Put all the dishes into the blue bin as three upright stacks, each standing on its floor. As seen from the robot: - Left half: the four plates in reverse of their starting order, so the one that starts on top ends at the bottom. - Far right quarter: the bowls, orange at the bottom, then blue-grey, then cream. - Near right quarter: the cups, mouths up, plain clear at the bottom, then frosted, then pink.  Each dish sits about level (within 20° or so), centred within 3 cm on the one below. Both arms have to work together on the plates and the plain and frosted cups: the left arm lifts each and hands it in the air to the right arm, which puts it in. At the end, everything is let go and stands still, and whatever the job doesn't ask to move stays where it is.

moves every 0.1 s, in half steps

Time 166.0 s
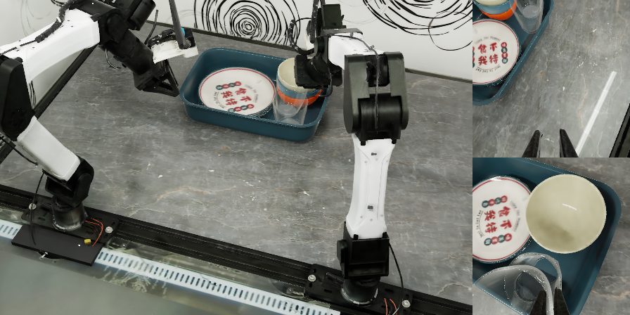C545 R539741550480581555598515513007 L466723522559580510518499402018

R508496510505502496500
R504496507
R502494506
R501496502
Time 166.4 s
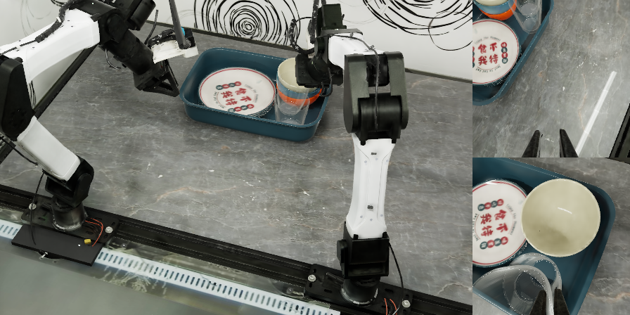C545 R540741552482580557598514512007 L466723522559580510518499402018

hold
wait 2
R500516500
R500536500
R499548498
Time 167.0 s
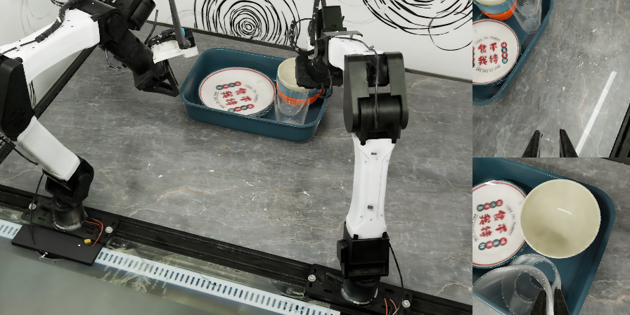C545 R540743552482580557598513512007 L466723522558580510518499402018

R499554498
R498544501
R498534501
R498522501
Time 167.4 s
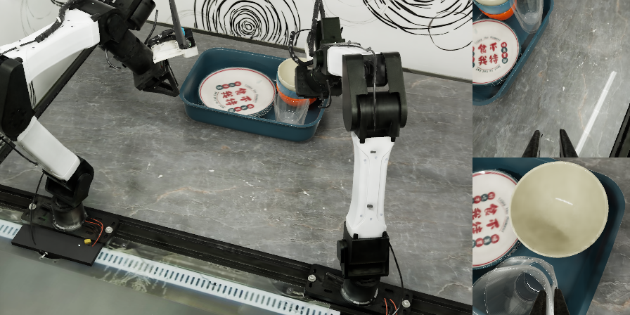C545 R540748552482580557598513512007 L466723522558580510518499402018

R497514499
R497512497
R498512494
R498514494496500499514
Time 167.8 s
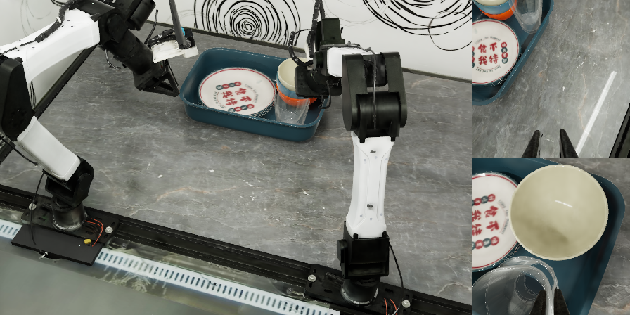C545 R540748552482579558598513513009 L466723522558580510518499402018

R497514492496500499508
R497514492
R500510494
R501506497
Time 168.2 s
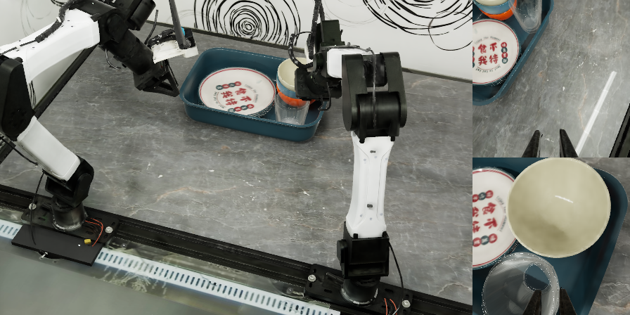C545 R540750552482580557598513512015 L466723522558580510518499402018

hold
hold
R503484490
R506466485
R512440473
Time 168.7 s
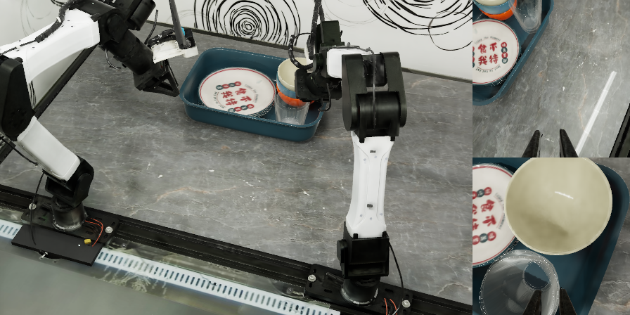C545 R540751550482581555598513512015 L466723522558580510518499402018

R519410464502498499500
R543412458506496498500
R562426458510494499500
R571454455508494499500
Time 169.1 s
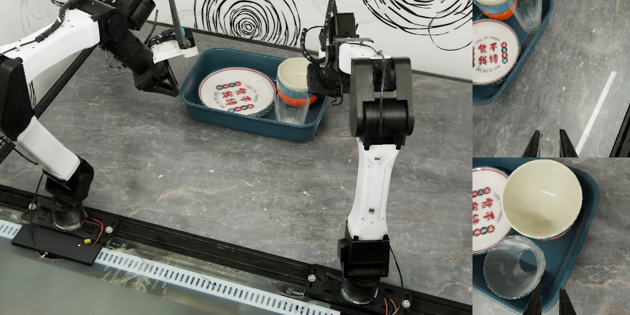C545 R548743545484581556599512511015 L466723522558580510518499402018

R570488445504492499500
R564500445502490499500
R560496448504488499500
R561486456508486499505
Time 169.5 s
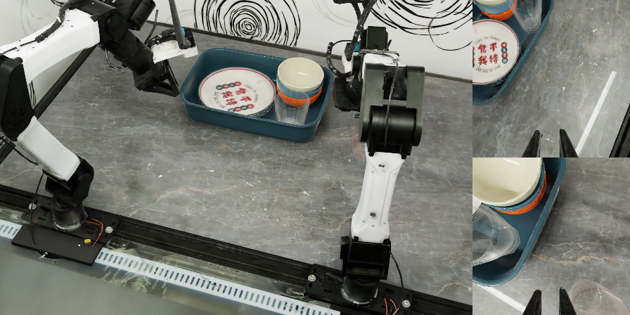C545 R562747537485583553599511510016 L466723522558580510518499402018

R561484456510486499505
R559486457510486499500
R533482472511486501500
R526480476511486501500
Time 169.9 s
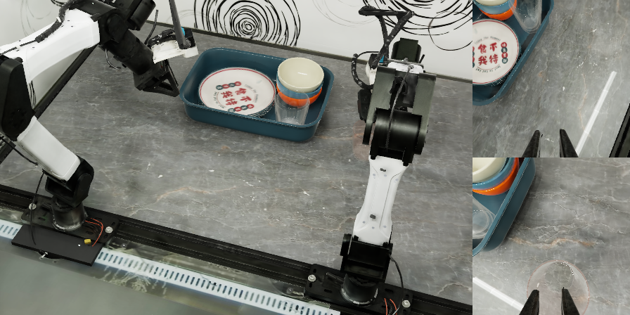C545 R574749530485583553599510511019 L466723522558580510518499402018

R523480480511486501500
R526482476511488501500
R526480476511490501500
R519480481509490501500
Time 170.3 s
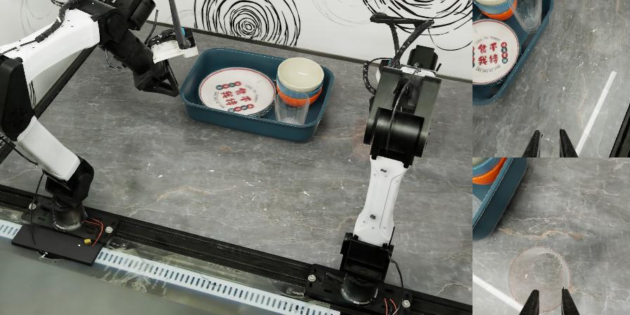C545 R579751527484583554599510514019 L466723522558580510518499402018

R506476487509490501500
R503476490509492501500
R501478489507492502500
R502480487507494502500
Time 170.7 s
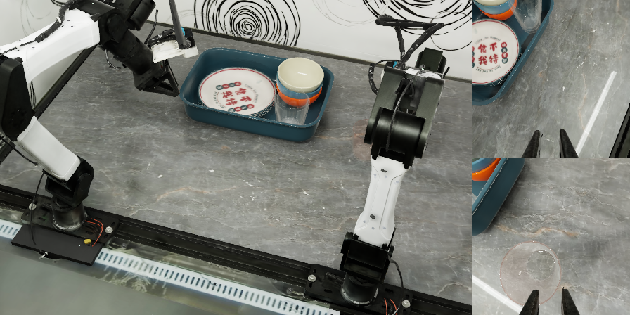C545 R582751526484582555598509516019 L466723522558580510518499402018

R504480486507494502500
R503482484505494503500
R501480489507494502500
R495478491505494503500
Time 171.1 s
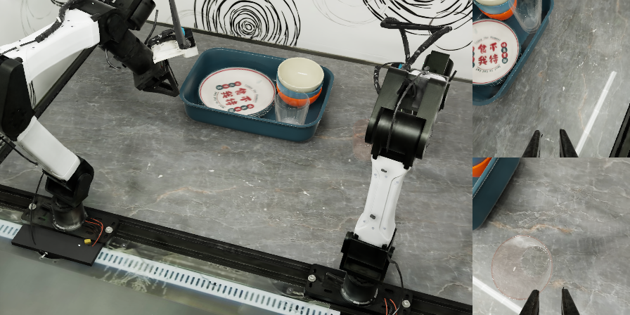C545 R584751524484582555598508516019 L466723522558580510518499402018

R489478493505494503500
R487478494506494504500
R487478494506496504500
R487478494506496504500
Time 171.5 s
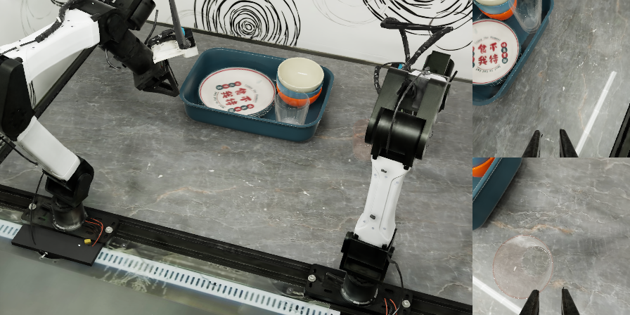C545 R584750524483582555598508517019 L466723522558580510518499402018

R490482495
R492488496
R497498497
R499502496
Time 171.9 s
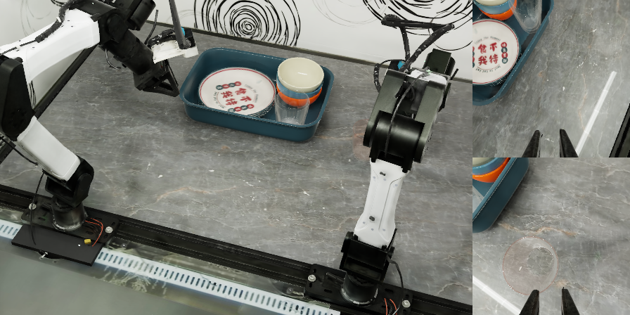C545 R583748524482580557598509519019 L466723522558580510518499402018

hold
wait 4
R502520518
R504542537
R503554546
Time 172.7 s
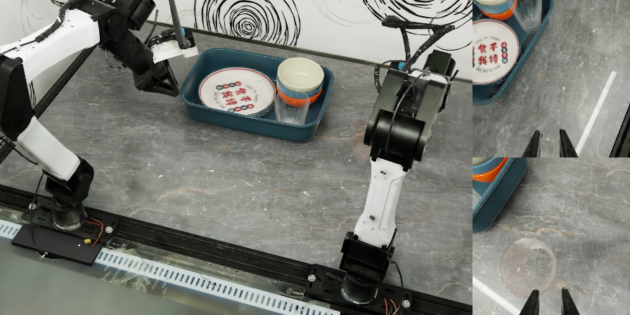C545 R583750525481580557598509519019 L466723522558580510518499402018

R502562548
R498550545
R500540544
R503528533
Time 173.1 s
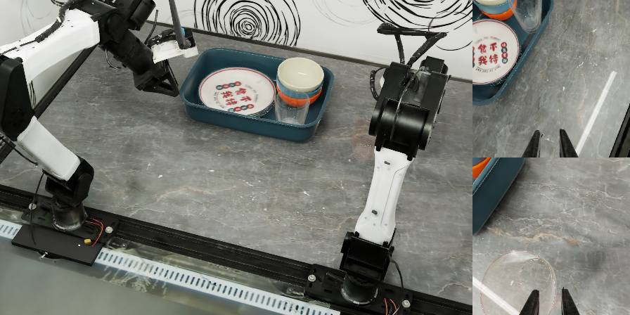C545 R582757530480580556597510520019 L466723522558580510518499402018

R504522524
R506514517499504496500
R505514515
R504516513497504497495
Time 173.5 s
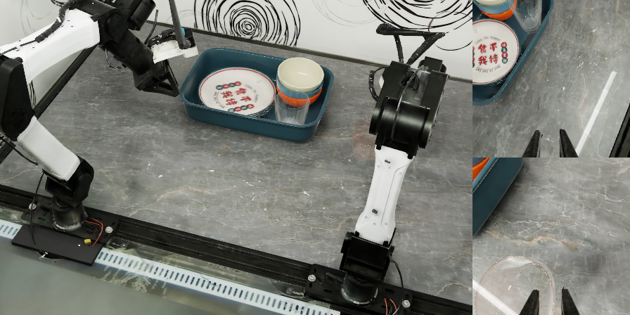C545 R582758531480580557597510520018 L466723522558580510518499402018

R504514513499504498495
R506510511499504498492
R506502511501504497494
R505498509501502497495
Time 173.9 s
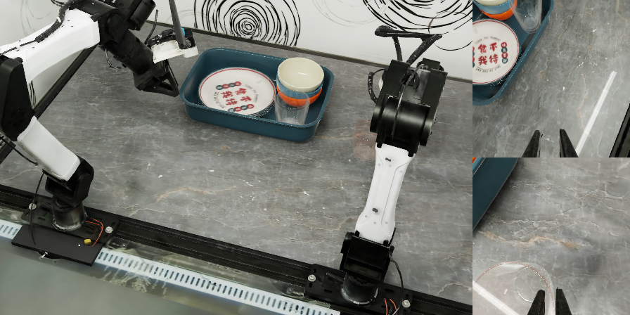C545 R583760532482581556598509518008 L466723522558580510518499402018

R502496506502500499495
R503498503500500500495
R501498502500500500495
R501498502500500500495
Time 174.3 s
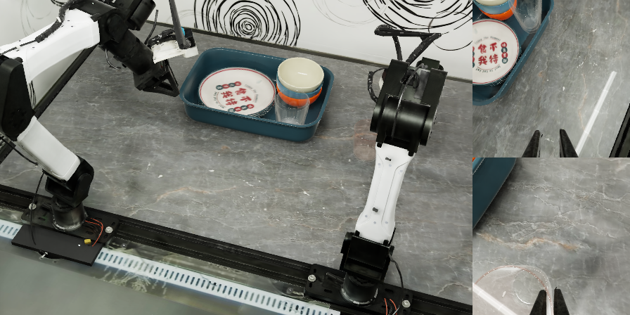C545 R583760532482581556598509518006 L466723522558580510518499402018

R500498500500500500506
R500478500
R500458500
R499416498
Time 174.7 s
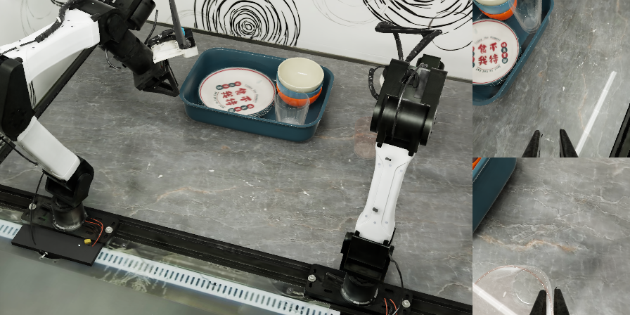C545 R583757533482581556598509518006 L466723522558580510518499402018

R498380494500502500500
R482354496
R466344494500504500500
R440382497
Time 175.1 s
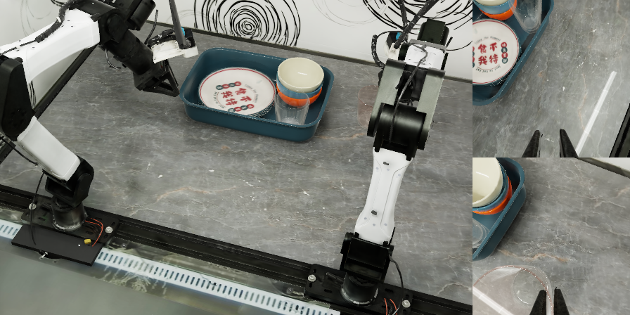C545 R582736538484579559598506518006 L466723522558580510518499402018

R425426498493504504500
R419458498489506506500
R422474505491508505500
R425474517496510501500
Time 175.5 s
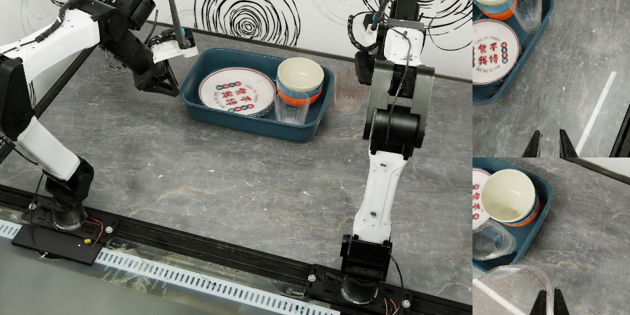C545 R568729540482580557598508519006 L466723522558580510518499402018

R426482525498510501500
R453490516498510501500
R456496521498510501500
R451498525498512501500
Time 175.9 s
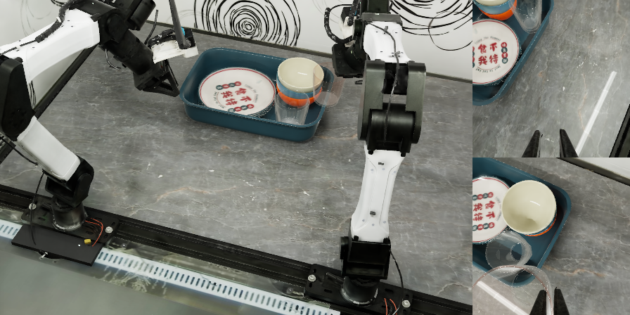C545 R557728544483581557598508517006 L466723522559580510518499402018

R439492533500510500500
R447492524500506500500
R457494523502508499500
R468496519500510500500
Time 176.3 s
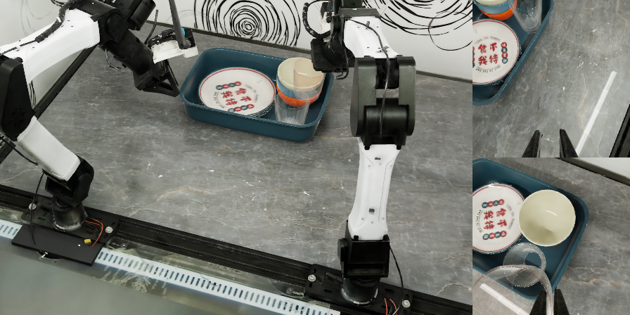C545 R547728548484581556598508516006 L466723522559580510518499402018

R469498521502508499500
R465498520
R472498516
R484494514502506499500
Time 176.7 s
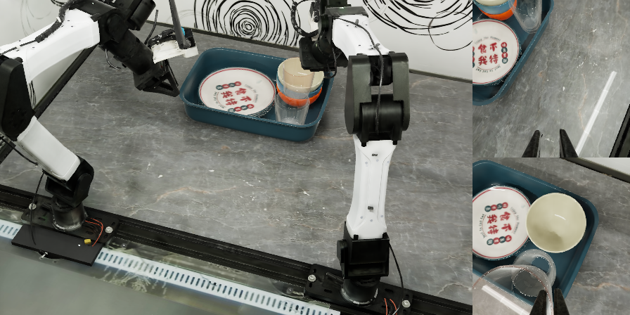C545 R542729551485582556599508515006 L466723522559580510518499402018

R493496511504506499500
R499502509
R500508506
R500514506
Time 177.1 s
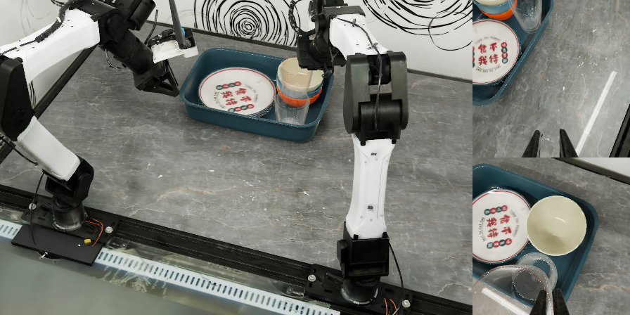C545 R541729552486581557599508513006 L466723522559580510518499402018

R499520504
R498526501
R498520501
R498514501
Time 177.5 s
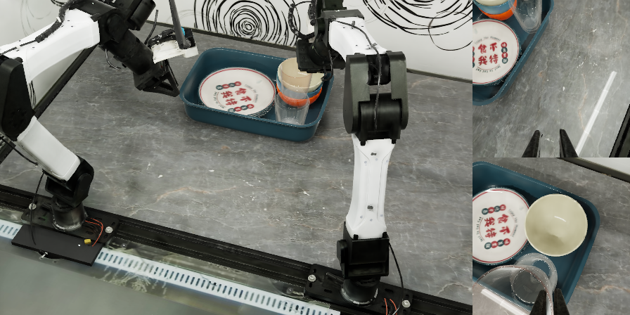C545 R541731552486581557599508513006 L466723522558580510518499402018

R499508503
R499508503
R498510501
R500510500
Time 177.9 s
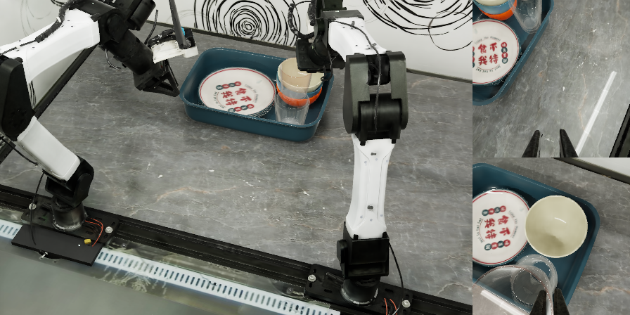C545 R541731552486581557599508512006 L466723522558580510518499402018

R500508500
R500504500
hold
hold
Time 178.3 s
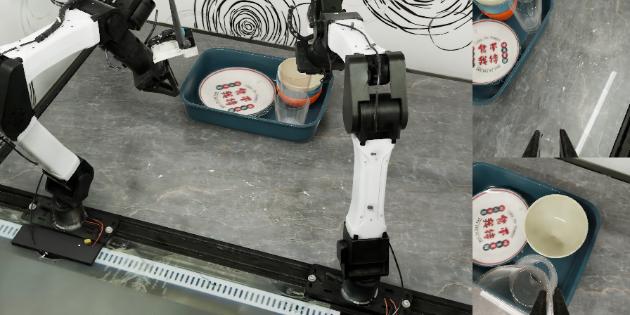C545 R541732552487581557599508512006 L466723522558580510518499402018

hold
hold
hold
R499512503
R496524508
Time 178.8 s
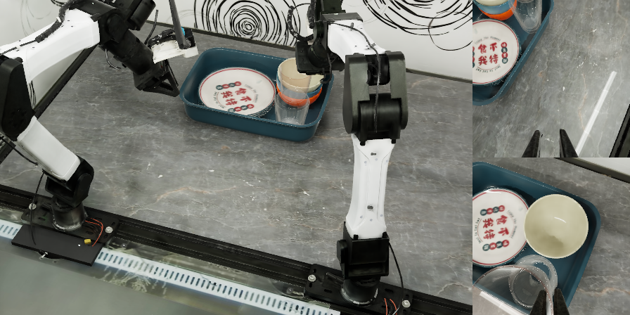C545 R541733552487581557599507512006 L466723522558580510518499402018

R496544508
R498558507
R500556506
R501544508
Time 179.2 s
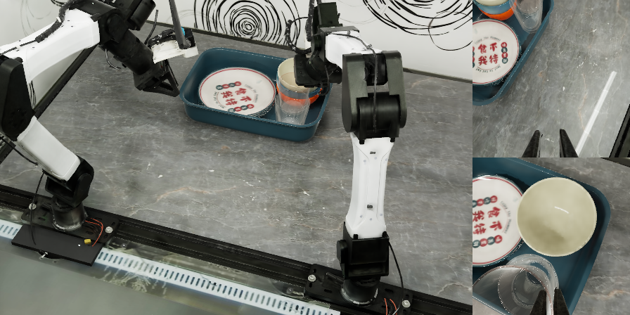C545 R540742552487582556599508512006 L466723522558580510518499402018

R499526511
R499522509
R500514506
R499512504
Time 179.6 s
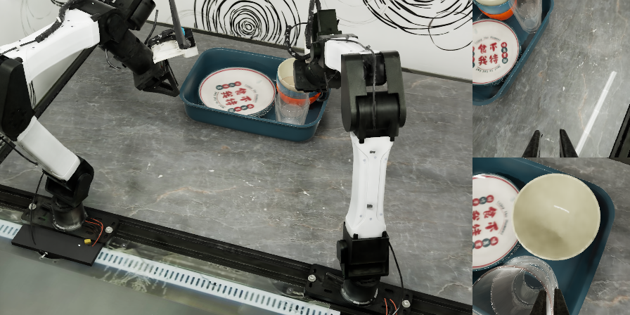C545 R540745553487581557599508512006 L466723522558580510518499402018

R499506503
R501504502
R501504502500500500514
R501502502500500500508
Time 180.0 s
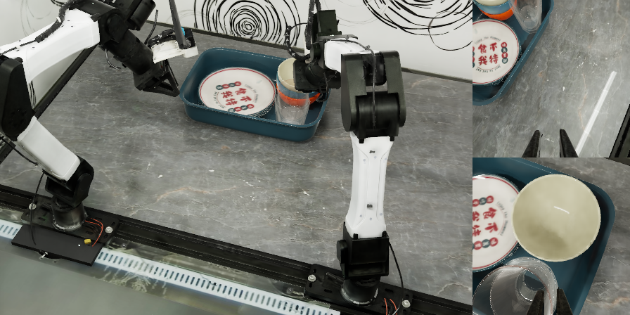C545 R540745553487581558599508512014 L466723522558580510518499402018

hold
R500504500
R499504498
R499504498
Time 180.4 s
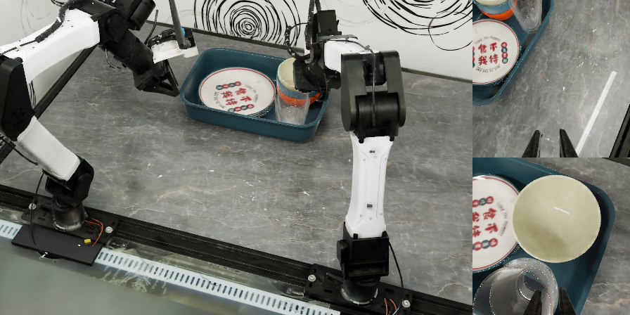C545 R540745553487580558599508512015 L466723522558580510518499402018

hold
R501484491
R503468484
R507440470
R512410460
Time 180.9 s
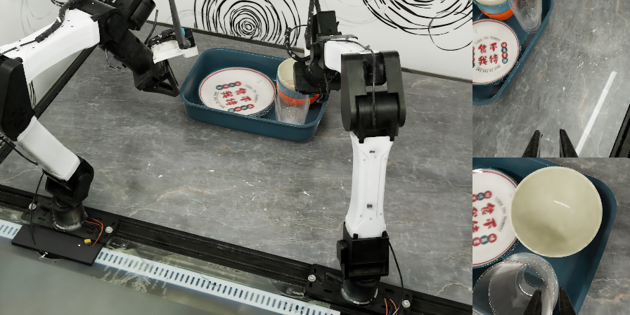C545 R541745551487583555599508512015 L466723522558580510518499402018

R520398440
R526396428509500501500
R531414416507498502500
R526452432
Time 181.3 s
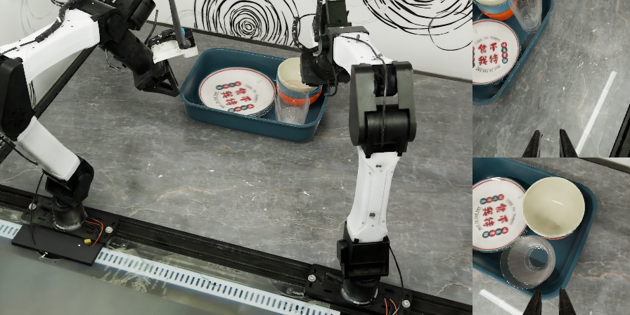C545 R543732542487580559599508511015 L466723522558580510518499402018

R522476435
R517484439
R518484435
R519470443
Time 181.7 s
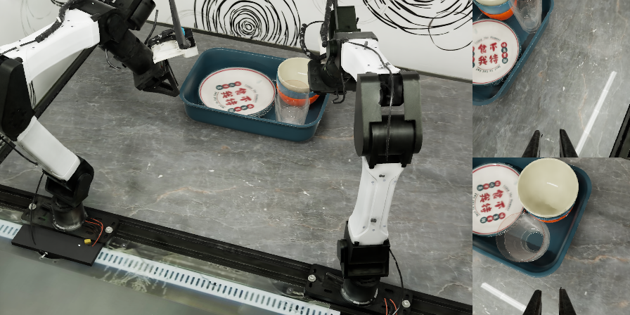C545 R546732534487582556599508511015 L466723522558580510518499402018

R516466452504496501500
R510474461
R507480464
R508482468
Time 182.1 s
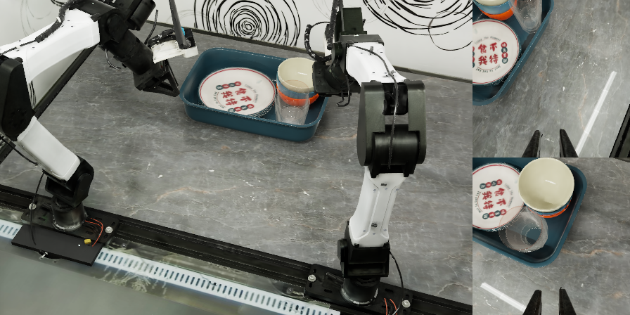C545 R548730530487581557599508511015 L466723522558580510518499402018

R508482468
R510480467
R507480466
R505480471
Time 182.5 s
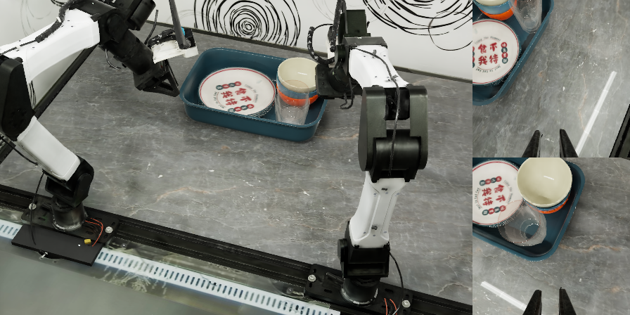C545 R549729528487581557599508511015 L466723522558580510518499402018

R504482475
R502484482
R502486482
R501486485
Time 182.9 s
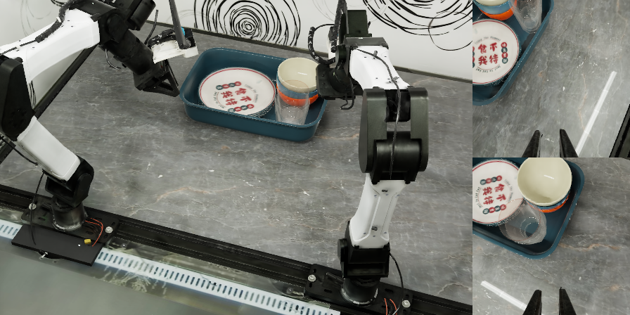C545 R549729527487581557599508511015 L466723522558580510518499402018

R501486485
R502486487
R501492491
R501498496
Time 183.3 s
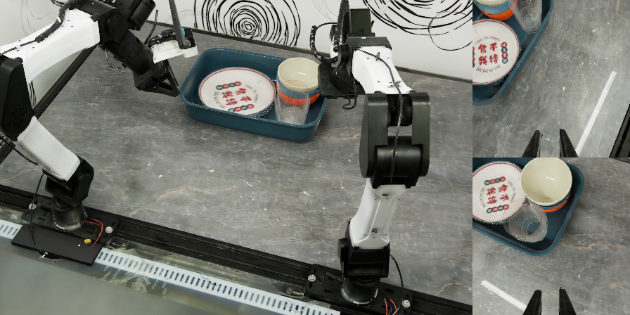C545 R550727525486580558599508512015 L466723522558580510518499402018

R499504498
R500504500
hold
hold
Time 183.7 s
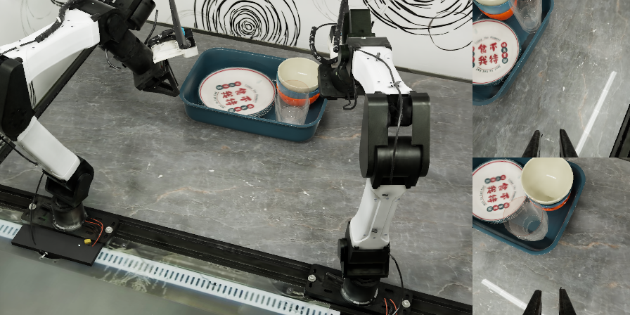C545 R549727525486581557599508513015 L466723522558580510518499402018

hold
hold
hold
hold
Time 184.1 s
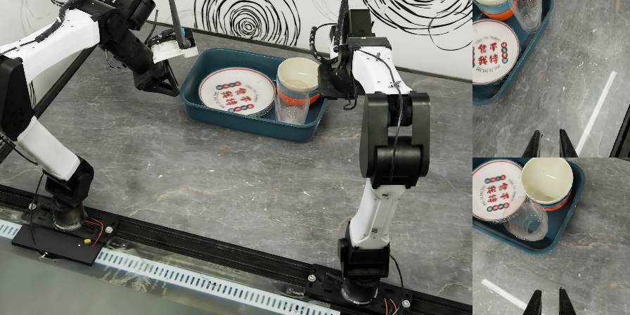C545 R549727525486581557599508513015 L466723522558580510518499402018

hold
hold
hold
hold
